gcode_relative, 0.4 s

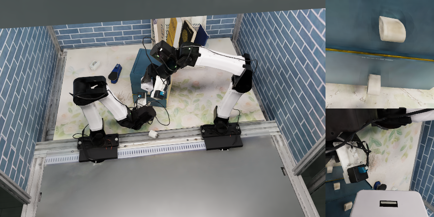R 89 41 315, 17 62 -77, 0 78 63, 49. L 159 50 57, 84 -33 -43, -29 -94 17, 37. Camera -696 67 1150, 61 -7 -79, -11 -99 0

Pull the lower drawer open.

T1 G91 G1 X-0.7 Y0.6 Z1.6 A0.4 B0.2 C0.0 S36.2
T2 G91 G1 X0.0 Y0.2 Z0.0 A0.0 B0.0 C0.0 S35.6
